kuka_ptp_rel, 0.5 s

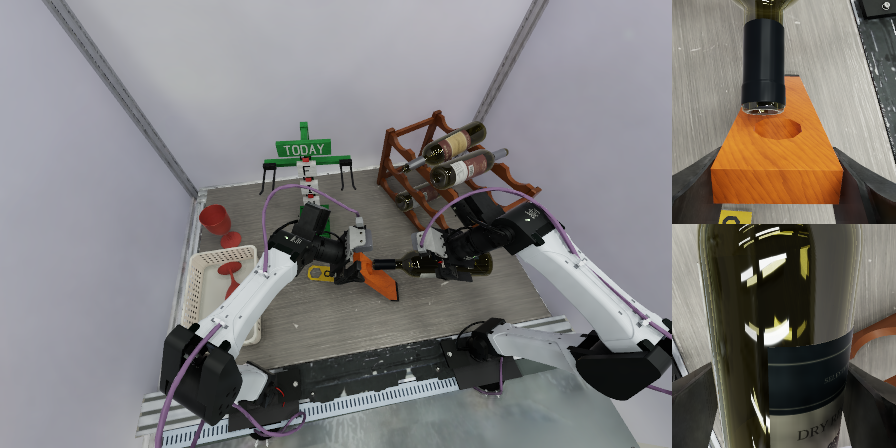R joints 21 69 74 -78 -17 -59, 199 -209 204, 15 37 -92, 98 -16 10, 74. L joints -35 87 71 -36 54 45, 226 0 203, -17 -87 -46, -98 18 3, 62. Camera -27 107 824, 53 -8 -84, -17 -99 -1

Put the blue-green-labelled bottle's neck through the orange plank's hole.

R: GRIP(58.5)
L: PTP_REL {A1 -0.54, A2 0.24, A3 0.42, A4 -0.14, A5 -0.49, A6 -0.32}
L: GRIP(39.7)
